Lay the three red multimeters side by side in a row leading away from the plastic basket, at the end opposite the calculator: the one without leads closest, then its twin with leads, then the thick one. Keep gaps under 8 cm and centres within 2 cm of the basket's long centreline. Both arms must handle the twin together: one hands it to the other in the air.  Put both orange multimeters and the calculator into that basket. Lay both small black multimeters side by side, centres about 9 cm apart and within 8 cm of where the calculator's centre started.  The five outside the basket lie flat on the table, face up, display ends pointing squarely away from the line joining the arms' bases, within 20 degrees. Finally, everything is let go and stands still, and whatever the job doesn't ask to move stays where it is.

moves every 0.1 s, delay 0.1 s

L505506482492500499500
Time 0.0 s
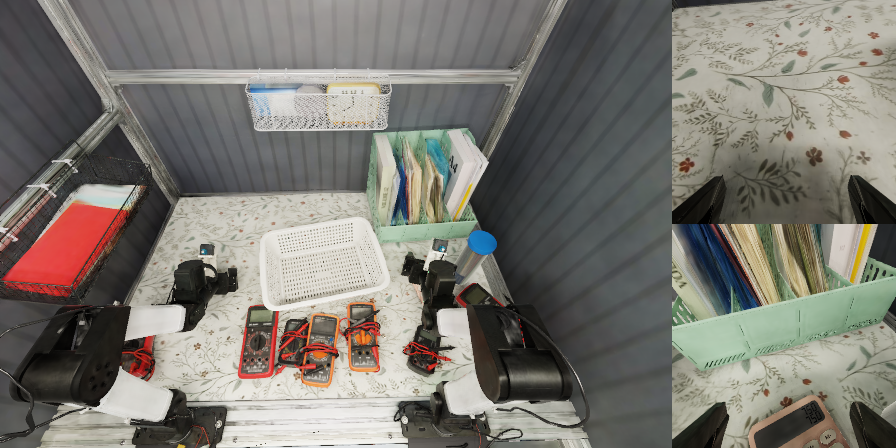C551 R565679360514537592598507482087 L405691354491558581599510504087

L510512463484500497500
L519510435475500495500
L527507415469500493500
L533499408468498491500
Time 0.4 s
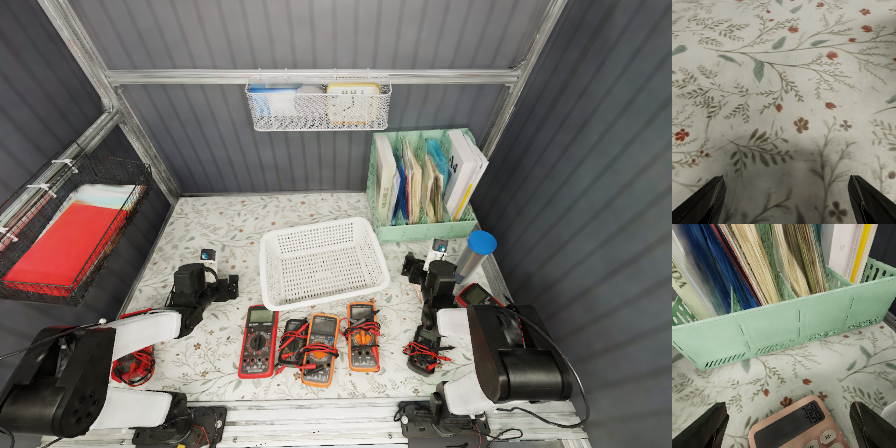C551 R565679360514537592598507482087 L411689342496568573600506500087

L533495405466497489500
L533496404466494488500
L532491407467491488500
L536491415470490487500
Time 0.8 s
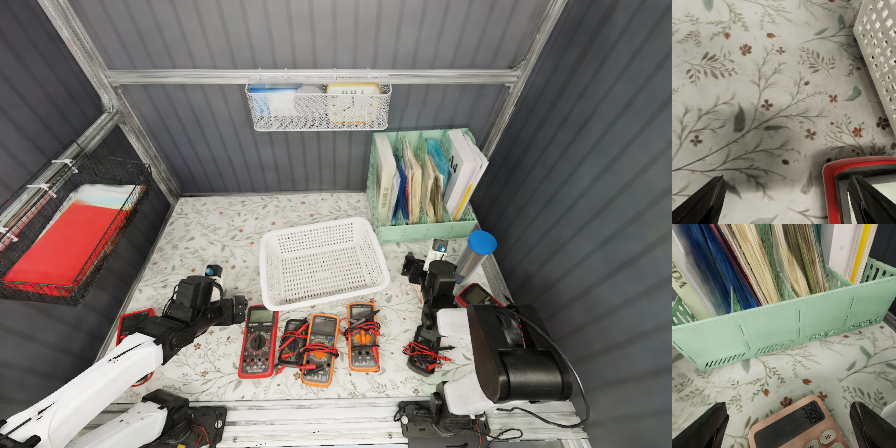C551 R565679360514537592598507482087 L427682317510583555599491496087

L537492423473488487500
L531501442478489490500
L526507458484491492500
L515513479492493495500
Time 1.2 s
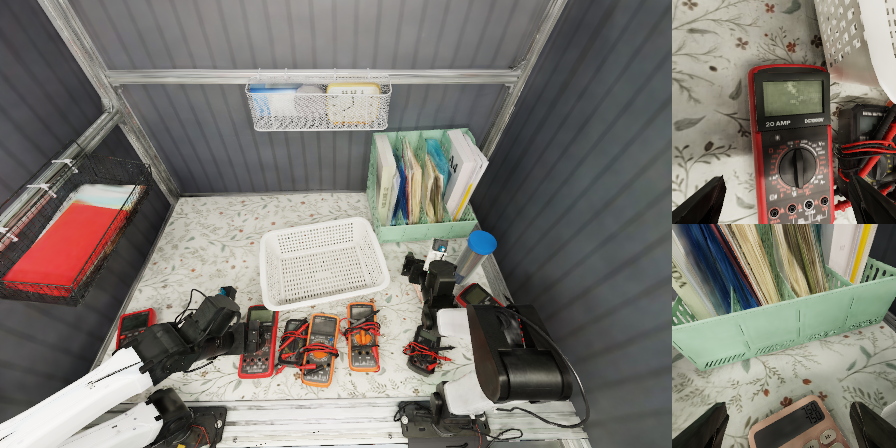C551 R565679360514537592598507482087 L441681298521591537597478500087

L511517492497496497500
L503516496498498500500
L498511497498499502500
L497504498
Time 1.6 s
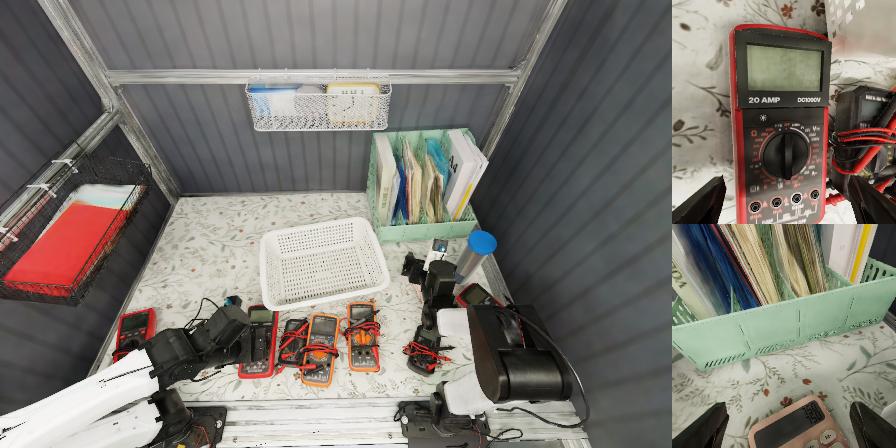C551 R565679360514537592598507482087 L443685296521591535597476504087

L497502498
L497502497
L497502497
L497502497
L496502498
L496502498
L496502498
L496502498
L497502498
L498501499
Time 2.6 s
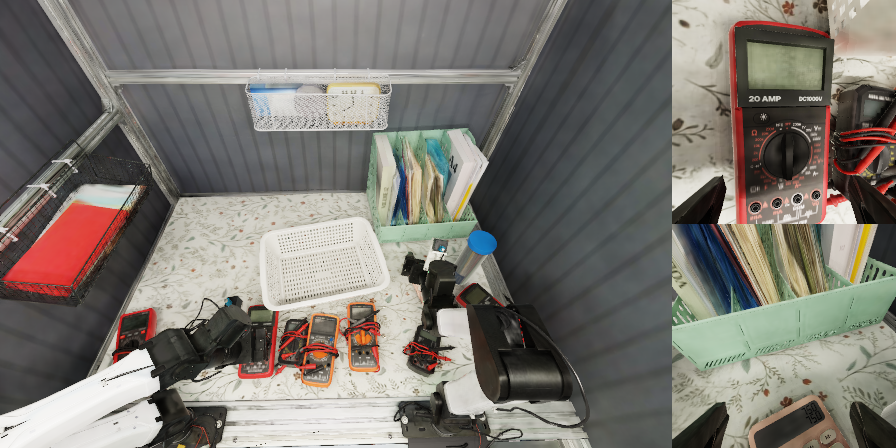C551 R565679360514537592598507482087 L443685295521592534597477504087

hold
hold
hold
hold
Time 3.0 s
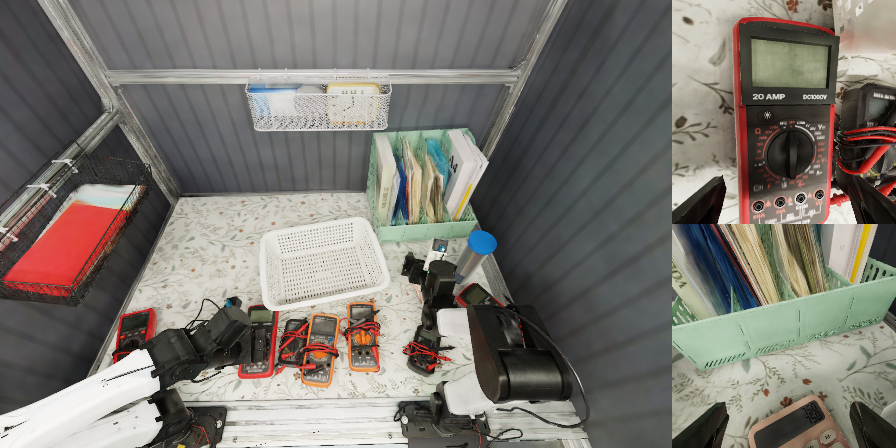C551 R565679360514537592598507482087 L443686295520592534597477504087

L503501503501501498500
L506503506502501497500
L506509506502501496500
L506513506502501496500
L505514505501501497500
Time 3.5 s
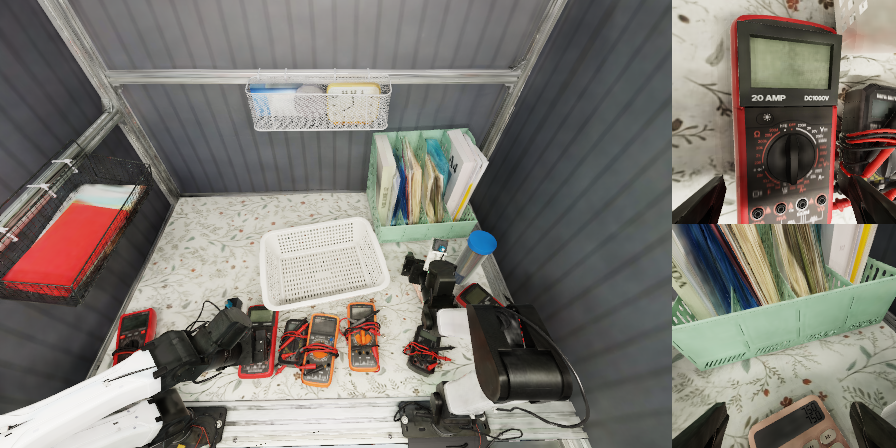C551 R565679360514537592598507482087 L443688295521592535597477504087

L505512505
L507507504501501499500
L508504504501500500500
L508502503500500503500
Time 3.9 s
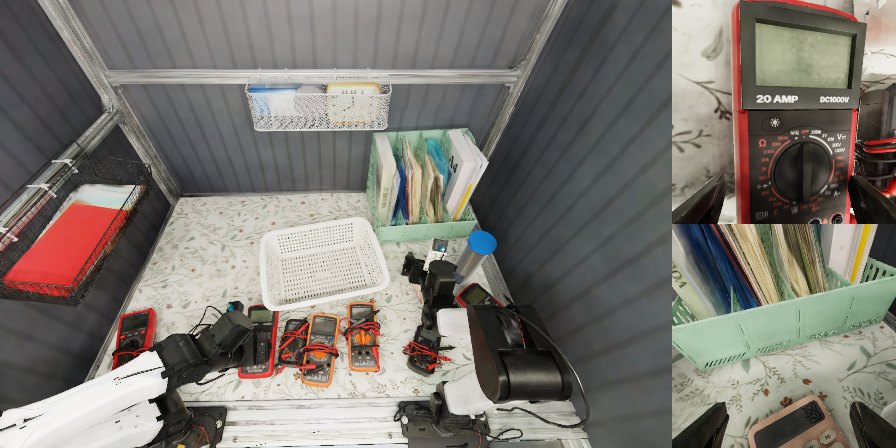C551 R565679360514537592598507482087 L443692295519592534597478505087

L507501504501500505500
L505500503500499507500
L504500503500499507500
L504499504500499507500
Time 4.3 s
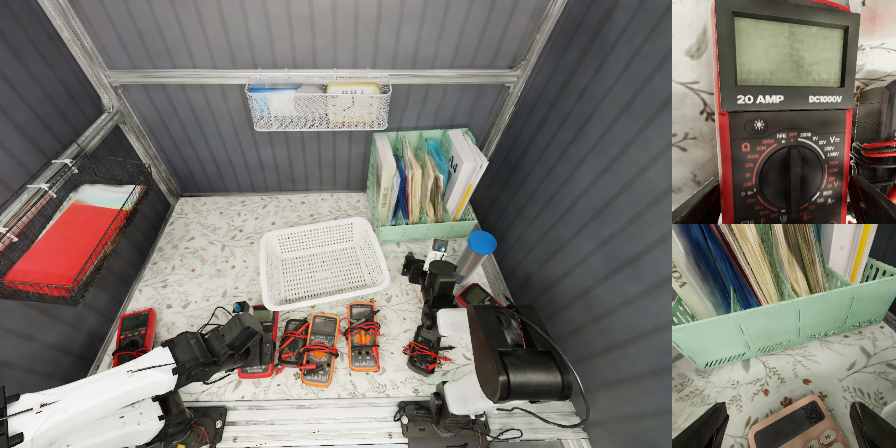C551 R565679360514537592598507482087 L445693296515593534598483504087

L504499503500500506500
L503499502500500504500
L502500502
hold
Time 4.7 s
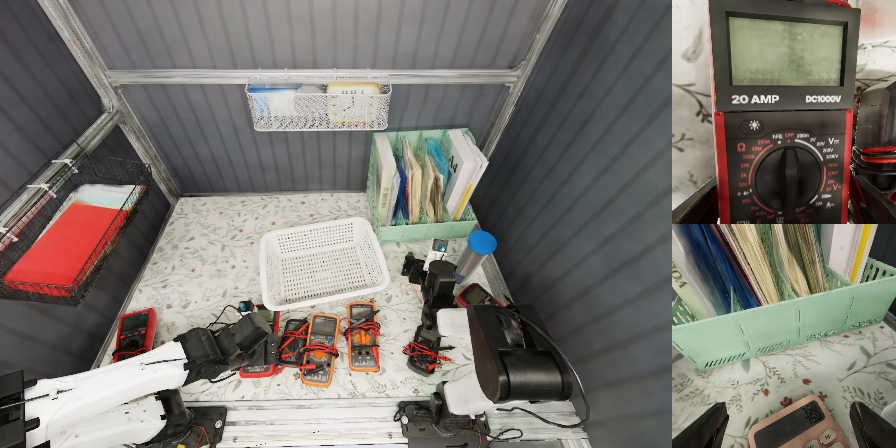C551 R565679360514537592598507482087 L446693296511593534599487504088

L501499502
L501499502
L501499502
L501499502
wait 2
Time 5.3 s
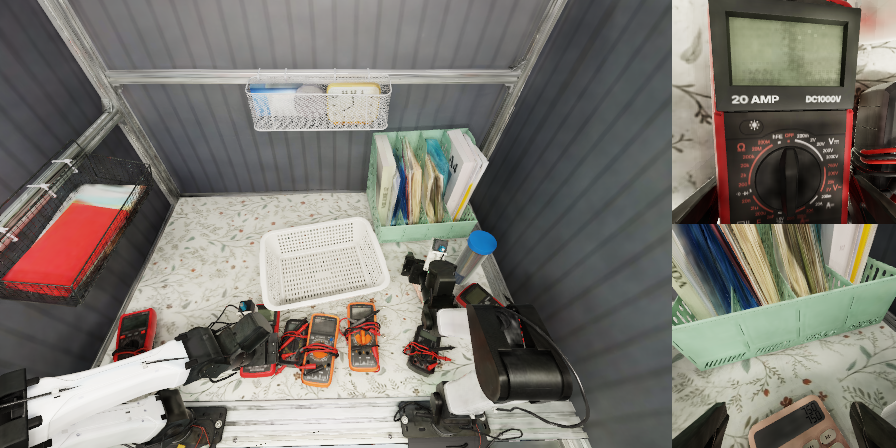C551 R565679360514537592598507482087 L446693296511594534599487504088

hold
hold
hold
hold
L501499500501500500460
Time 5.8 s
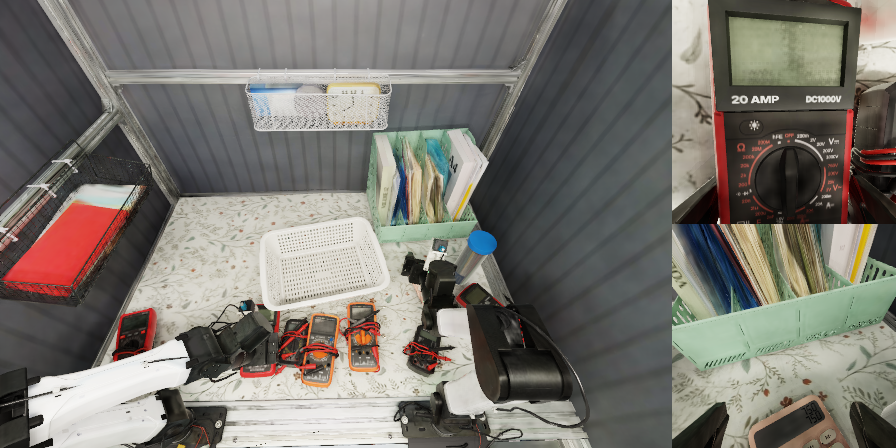C551 R565679360514537592598507482087 L446693296510594533599488504088

L501499500501500500460
L500500501501500500460
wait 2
L494491501501501499490
L487482501502503499490
L478474507504504498490
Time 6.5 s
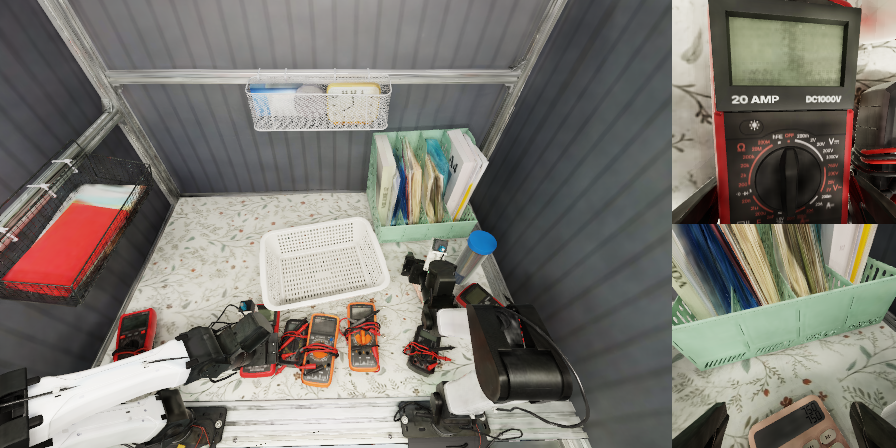C551 R565679360514537592598507482087 L444693296509594533599489503087

L473469514504505497490
L471471538506505496490
L471474557507507495490
L474483573508504495490
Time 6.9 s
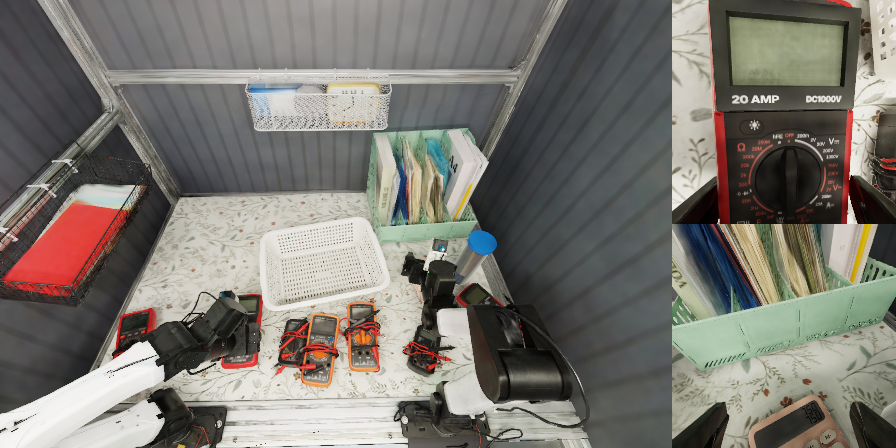C551 R565679360514537592598507482087 L431686304507593536599489510087

L479489581509503495490
L494491576509502495490
L504488569509499495490
L517481560509499494490
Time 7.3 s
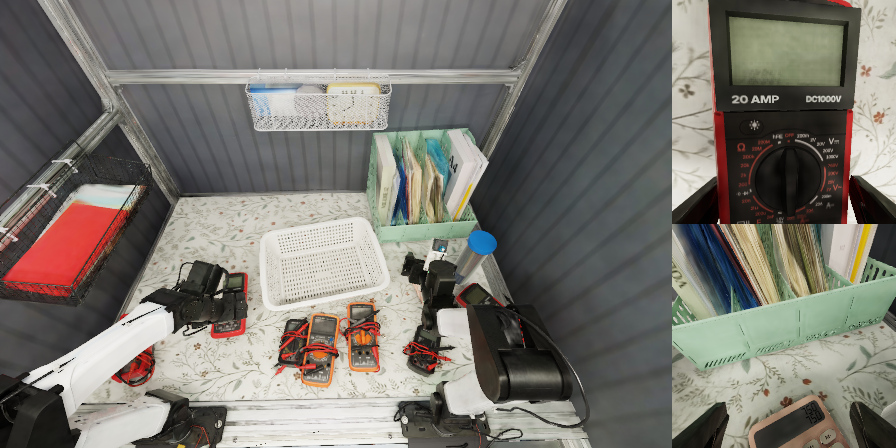C551 R565679360514537592598507482087 L422688323503594533598491516087

L524479552507498494490
L524487541508499494490
L521496531508500494490
L513507517506500495490
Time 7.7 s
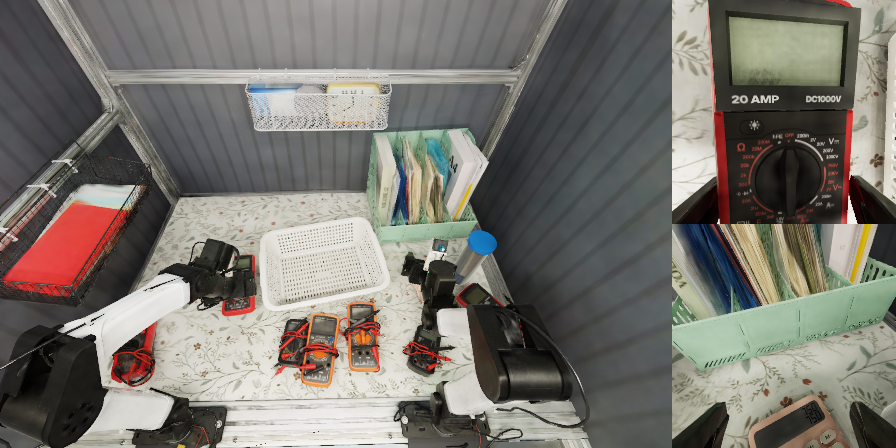C551 R565679360514537592598507482087 L427687334504593535598489516087

L508511512505500496490
L506511507504500496490
L504511502503500496490
L504507501501500497490
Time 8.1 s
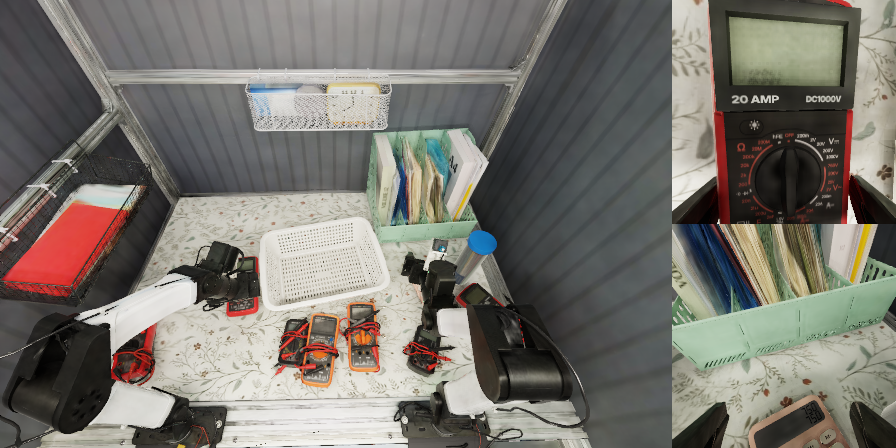C551 R565679360514537592598507482087 L427692334504594534598490516087

L504505501500500497490
L505501503501500497490
L505500503501500497490
L505500503501500497490
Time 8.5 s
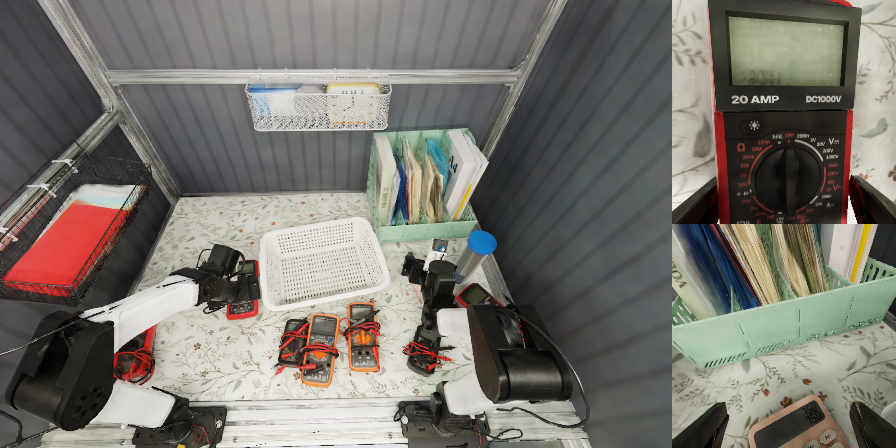C551 R565679360514537592598507482087 L427693333504594533598490517087

L505499503501500497490
L505499503501500497490
L505500503501500497490
L505499503501500497490
L504499503501501497490
L504499502
L503499502
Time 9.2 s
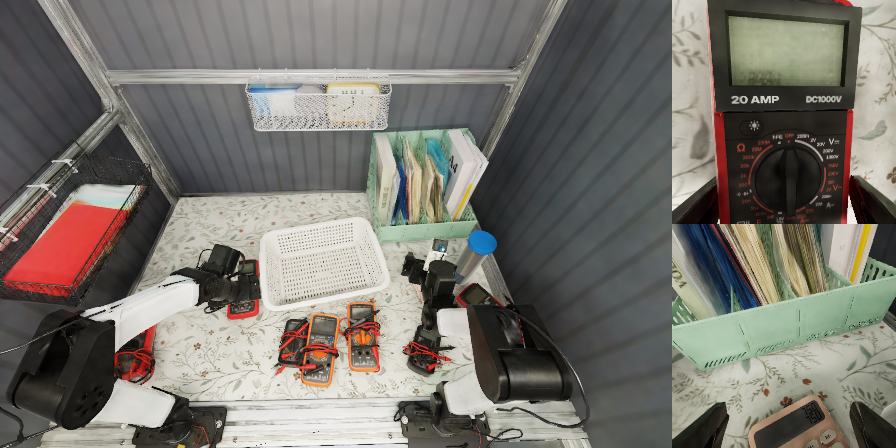C551 R565679360514537592598507482087 L427693333504594533598489517087

L502499502
L501498502
L501499502
L500499502
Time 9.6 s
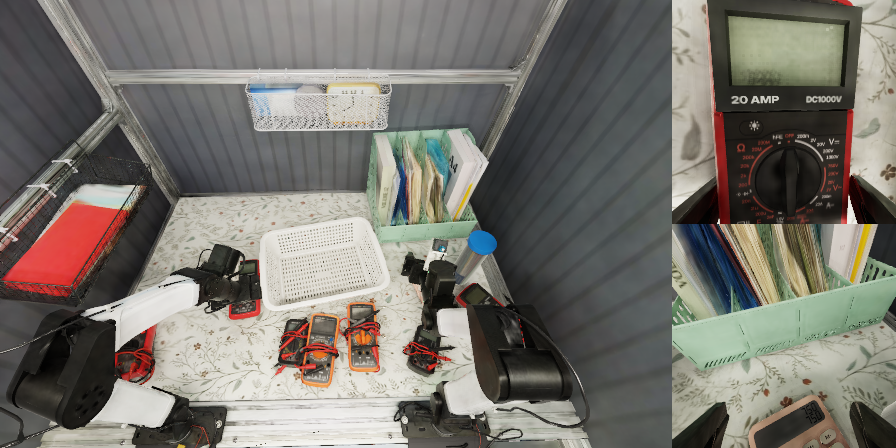C551 R565679360514537592598507482087 L428693333507594533598487516087

L500499502
L499499501
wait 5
L499499500500500500514
hold
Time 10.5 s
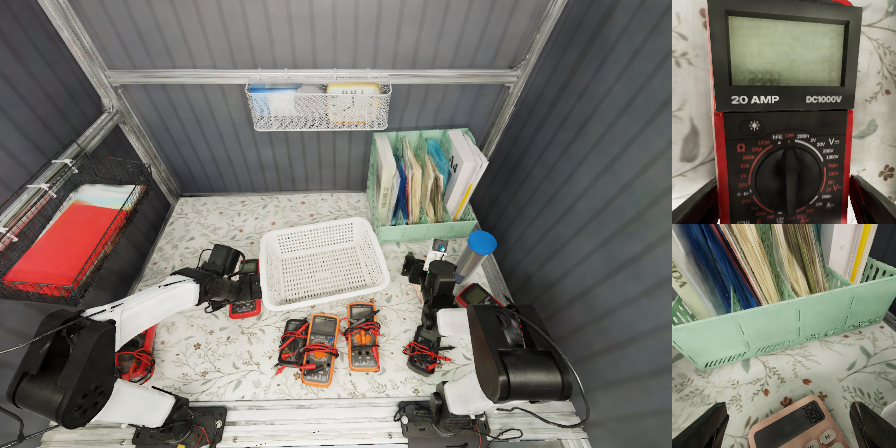C551 R565679360514537592598507482087 L428693334507594534598487516087

hold
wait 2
R496508485493498501500 L498488496
R493516470486497502500 L496477493499500501500
R487518448478495503500 L493465492
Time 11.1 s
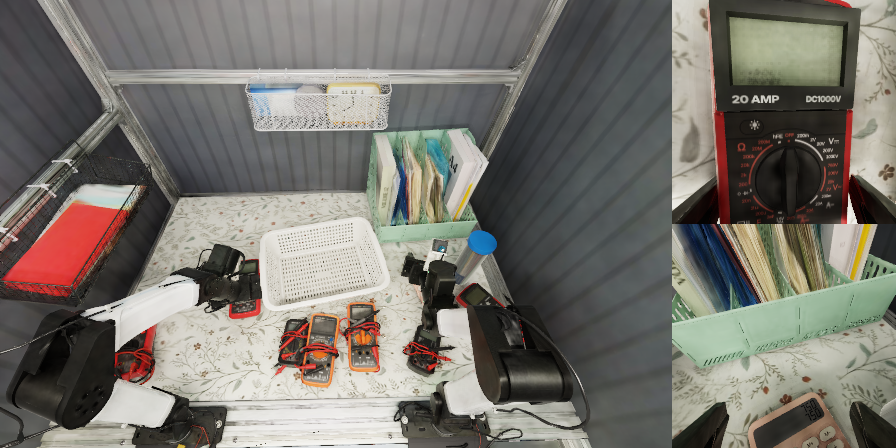C551 R565680357513541590598506483087 L428692333507594533598487516087

R483519433473493504500 L492457493
R480514427472492504500 L481469486496503503500
R480513424470493503500 L471485476493505506500
R479516421468496501500 L467488468490508508500
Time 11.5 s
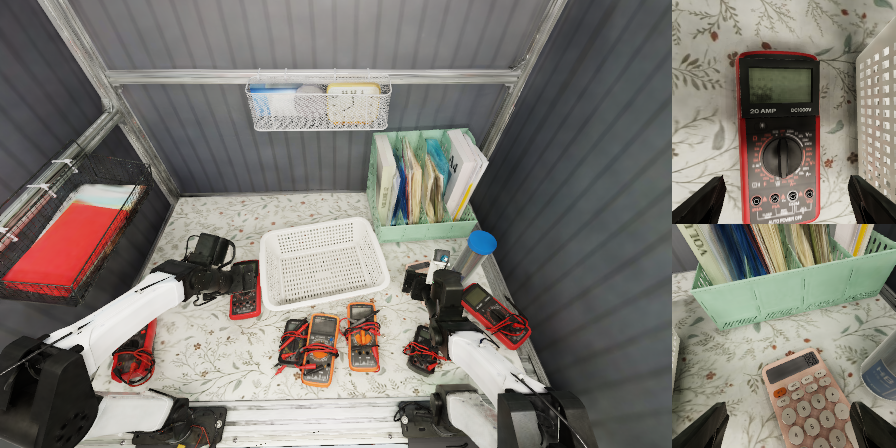C551 R561675340506553585599506489087 L424678334506592539598487514087

R479514419467499500500 L469481464491510509500
R474508426469504497500 L470472461491513510500
R473504431471510493500 L469465459491514510500
R460504439472511491500 L474471467492511509500
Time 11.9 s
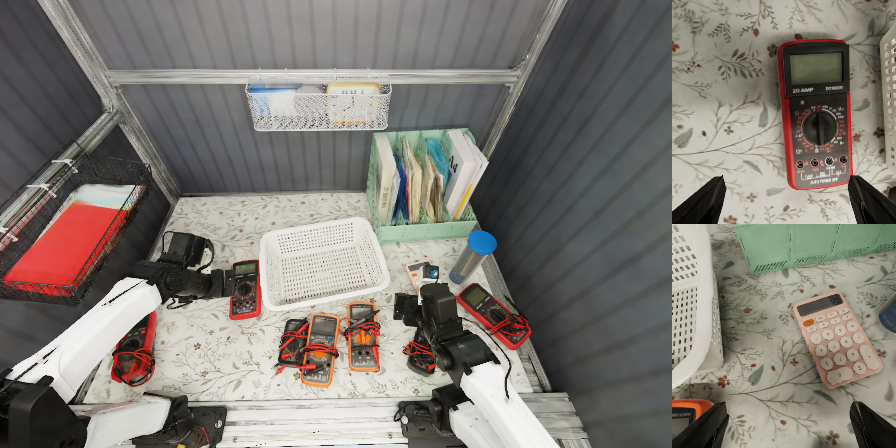C551 R545673320497572570600506498087 L414669327502593537600496506087

R456503445474514489500 L480480473493508507500
R453504453477513487500 L489493482493505504500
R452503458480511487500 L494499489495502502500
R462506470486508490500 L497500492496500501500
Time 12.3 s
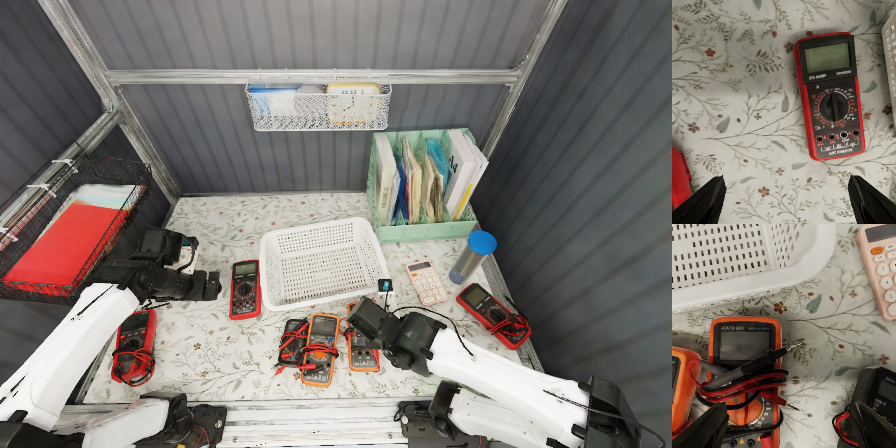C551 R522676303506589546600492502087 L409663323499594535600501500087

R469508479491505494500 L499500494496500500500
R486513489496504497500 L499500494497499500500
R496517496498502498500 L499500494497499500500
R503511499 L499501494497499500500
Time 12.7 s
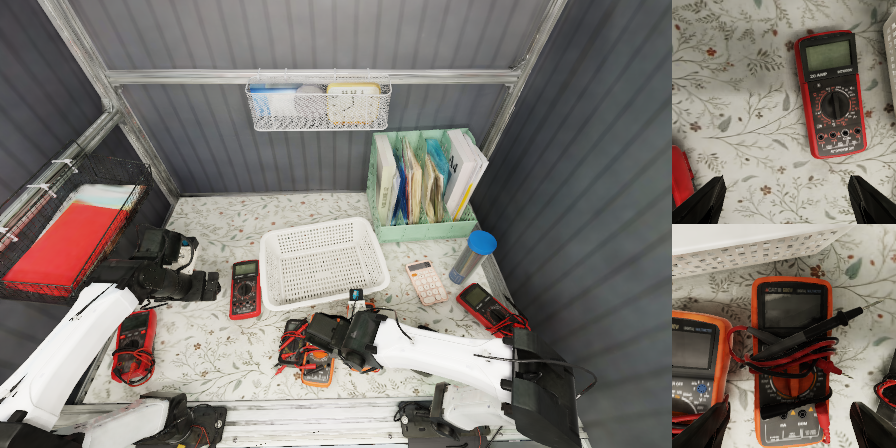C551 R513680299510591540599489500087 L409663323499594535600501500087

R508508498499501497500 L499501494497499500500
R509504498499501496500 L499501495497499500500
R509503498499501496500 L499500496
R509503498499501496500 L499500498
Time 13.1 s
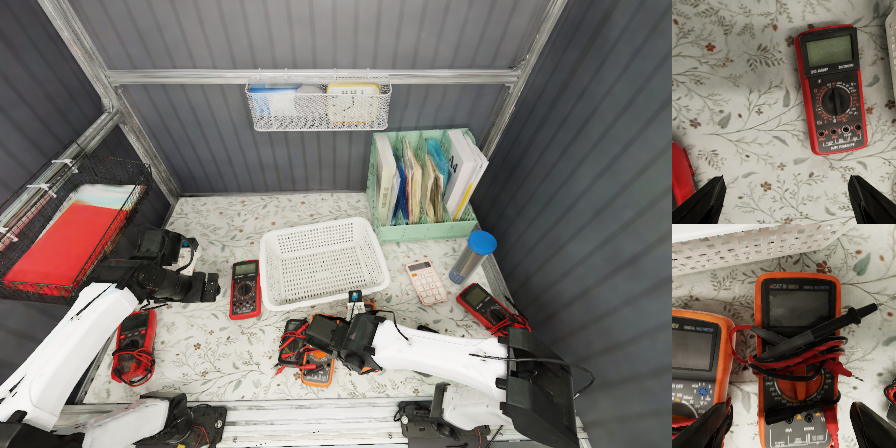C551 R513681299509591540599490500087 L409663322499594533600501500087

R509503498499501496500
R509503498499501496500
R509503498499501496500
R509502498499501496500
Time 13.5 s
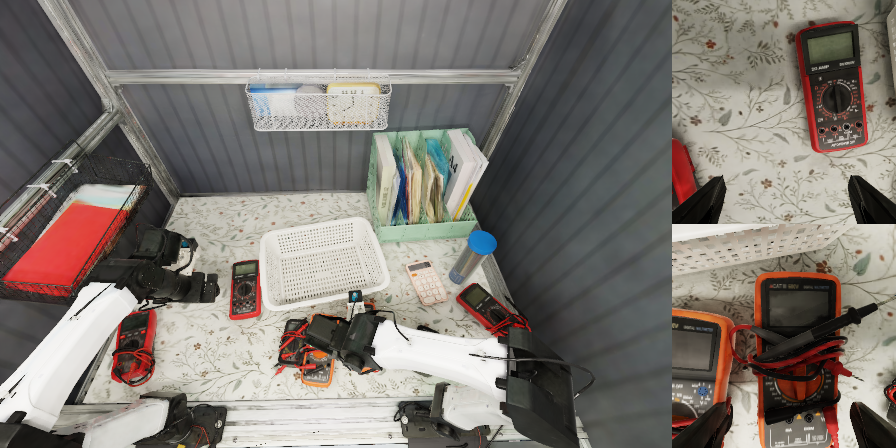C551 R513681299510591540599489500087 L409663321499595533600501500087

R508502498500501496500
R506501499500501497500
R504501499
R503500501
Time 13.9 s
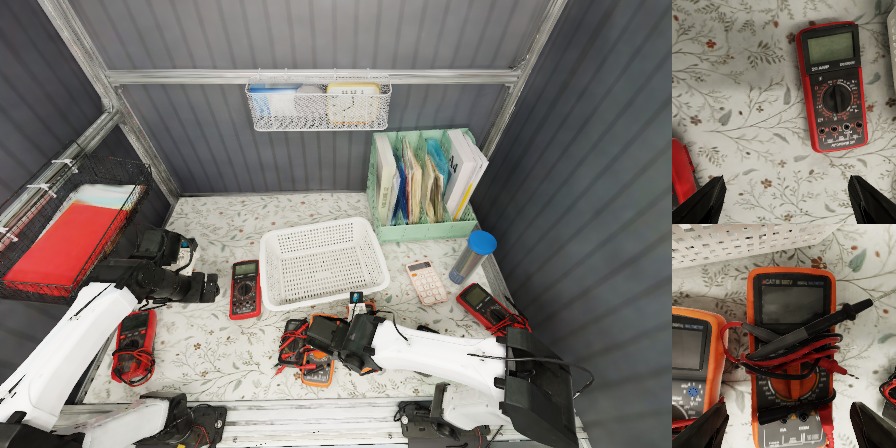C551 R514682298512591539599487500087 L409663321499595533600501500087

hold
hold
hold
hold
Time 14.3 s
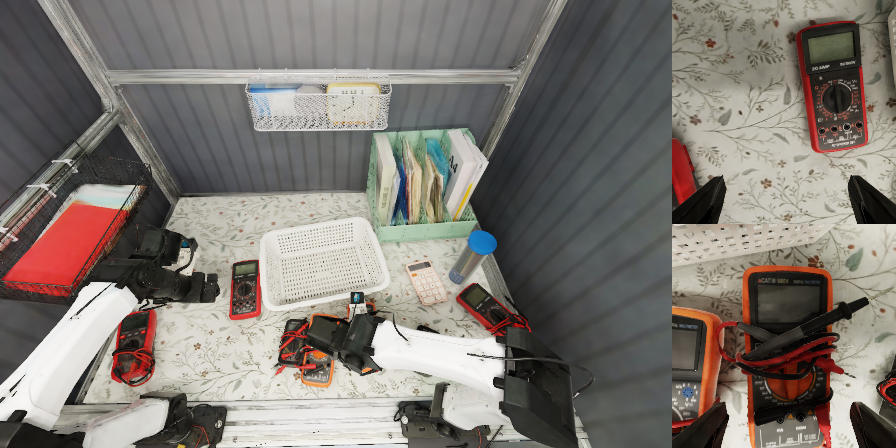C551 R515682298513591539599487500087 L409663321499595532600501501087

hold
hold
hold
R500505503500498500500
R501511506
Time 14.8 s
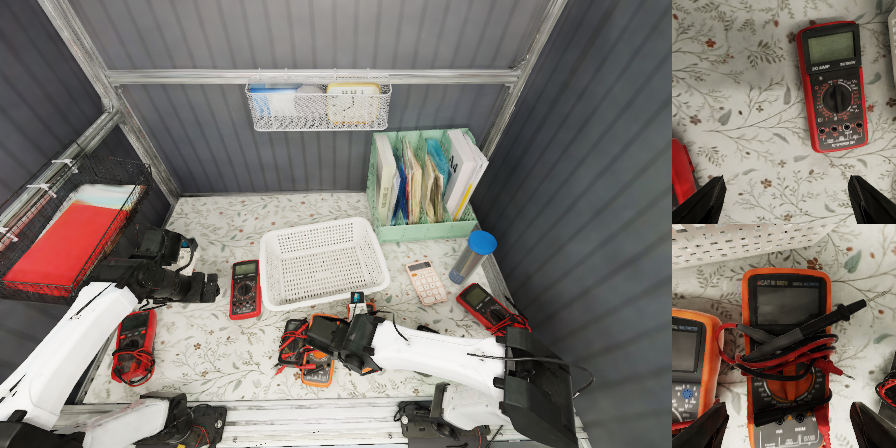C551 R515682299513591539599486499087 L409663321499595532600501501087

R502517507
R499520507
R496520506501497502500
R495519506501497502500
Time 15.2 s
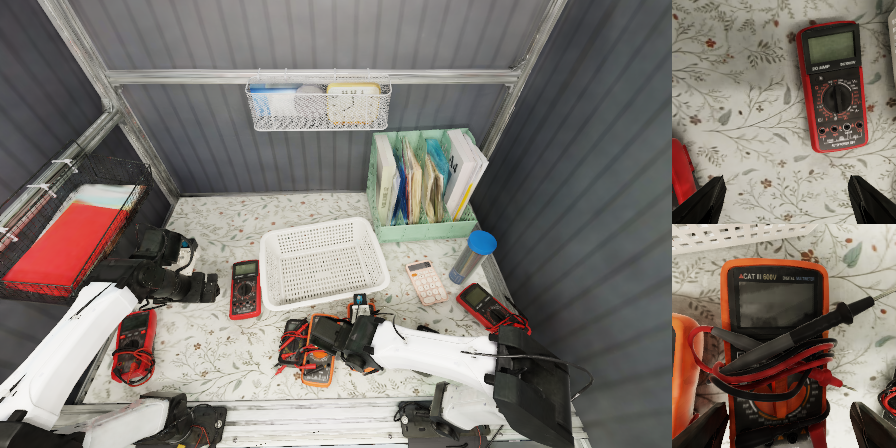C551 R517688300514591539599485500087 L409663321499595532600501501087

R496514505501497502500
R494506505501498502500
R495501504
R495500504
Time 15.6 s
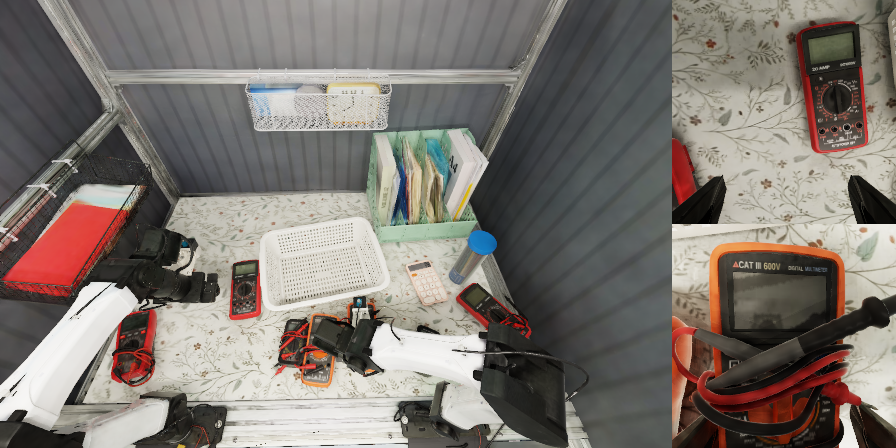C551 R517691300514591539599485500087 L409663322499595532600501501087

R496499503
R496500503
R497500502
R497500502
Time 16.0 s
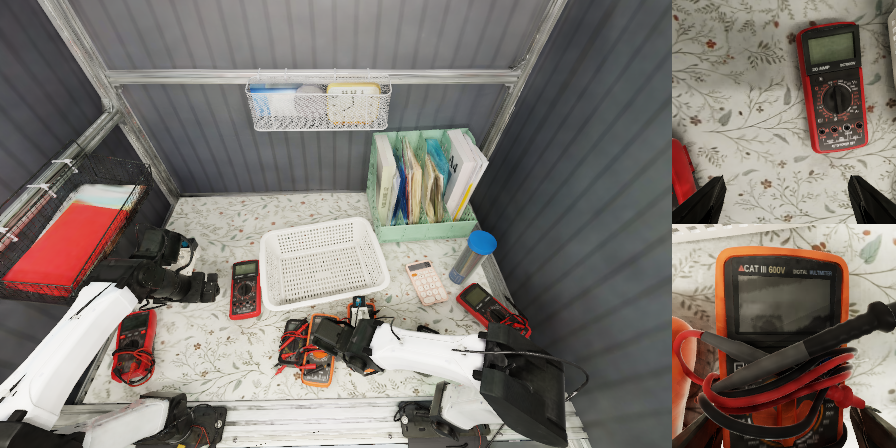C551 R517691300513591540599486501087 L409663322499595532600501501087

R498499501
hold
hold
hold
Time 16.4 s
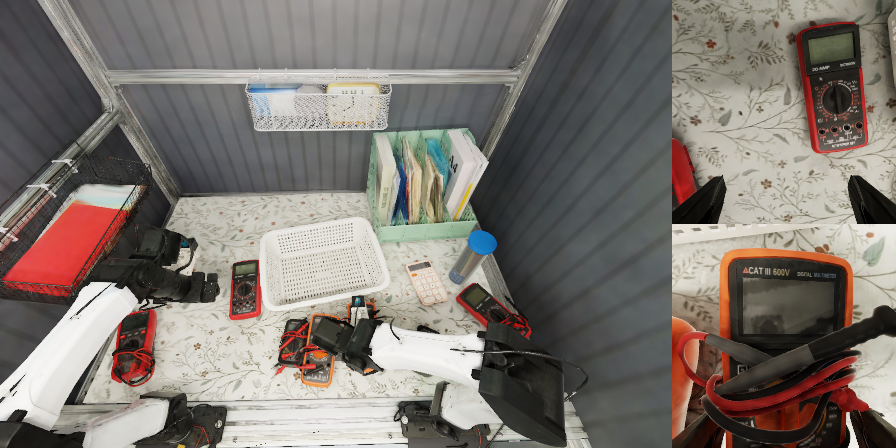C551 R517691301513591540599486502087 L409663322499595532600501501087

R499499500500500500460
R499499500500500501460
R499499500500500500460
R499499500500500500460
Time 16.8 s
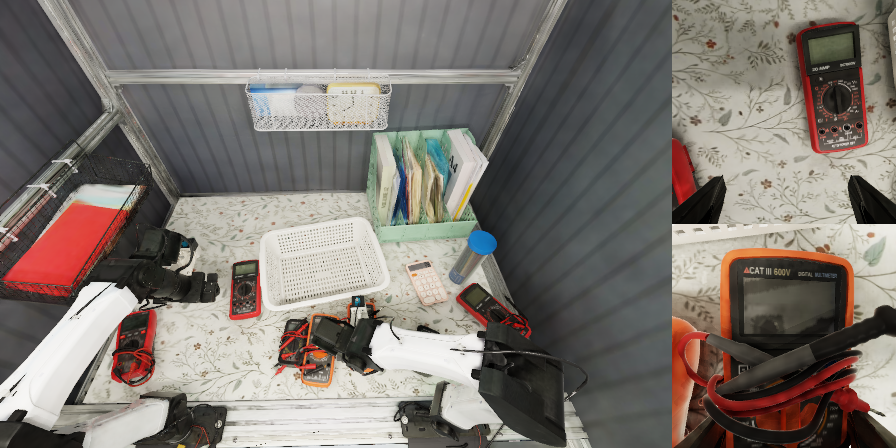C551 R516691301512591540599486502077 L409663322499595532600501501087

R500499500500500500460
R500482502501500500490
R501464503502500500490
R504455497504503501490
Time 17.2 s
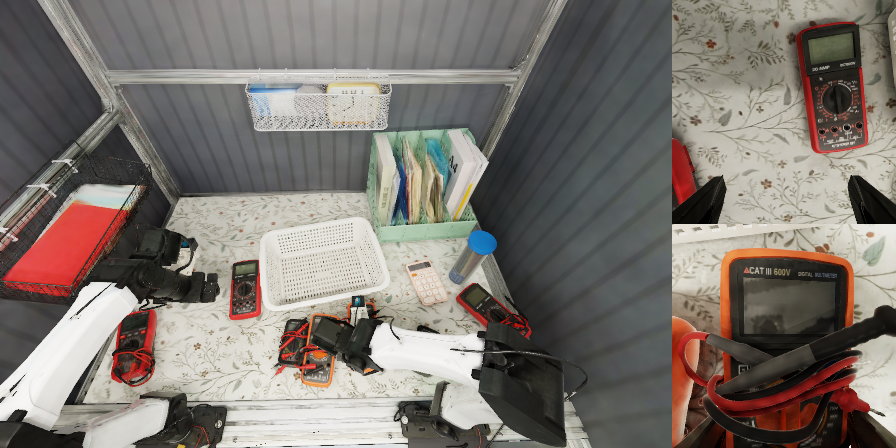C551 R517690300515591538599483502077 L409663322499595532600501501087

R507451491507506503490
R518450475509509501490
R527450461510510497490
R523448470512506497490
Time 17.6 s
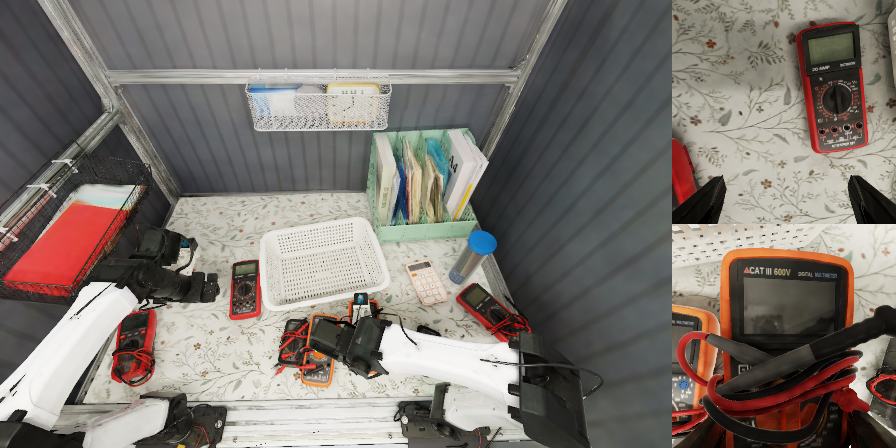C551 R518677293513590541599486500077 L409663322499595532600501501087

R517446486513503498490
R505441519516498499490
R495436542517492499490
R482436567517487501490
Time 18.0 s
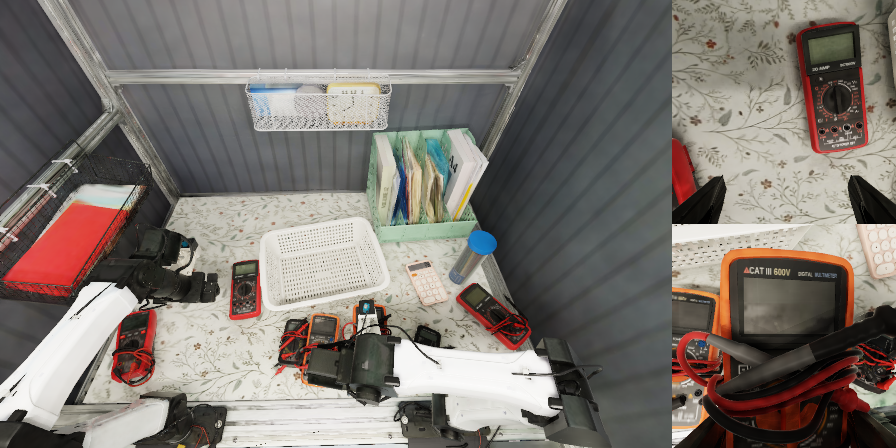C551 R517662291511587548599487500077 L409663322499595532600501501087

R473439583517485502490
R469448592514484501490
R463455594512483501490
R462466595508483502490
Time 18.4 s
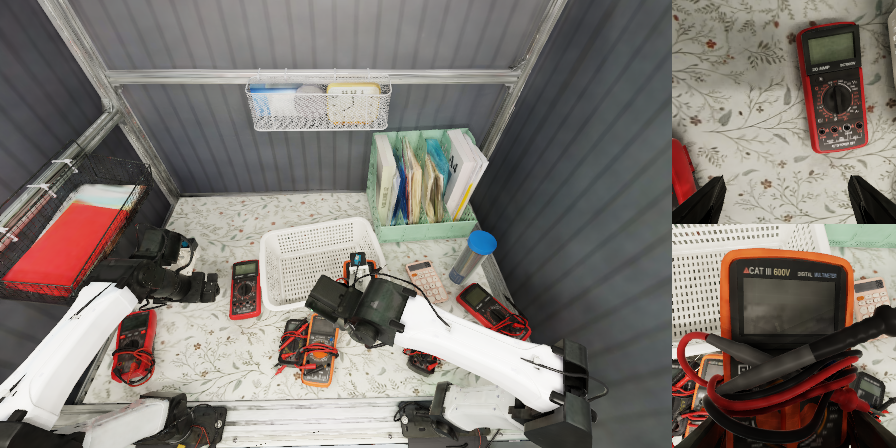C551 R512649317508583555599486506077 L409663322499595532600501501087

R461473594505484504490
R465489586503486506490
R469500579503488507490
R478525562502490507490
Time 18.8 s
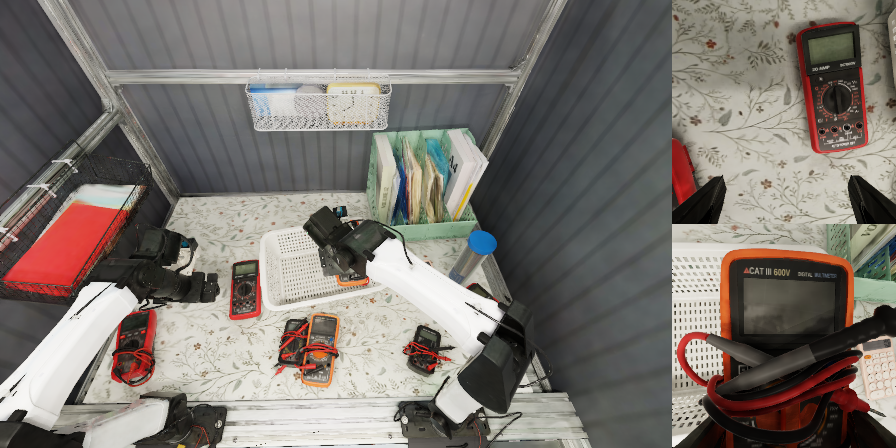C551 R506650344506585552598485515077 L409663322499595532600501501087

R483543552502492506490
R489553538502494507490
R493559529503496506490
R494548521504497506490
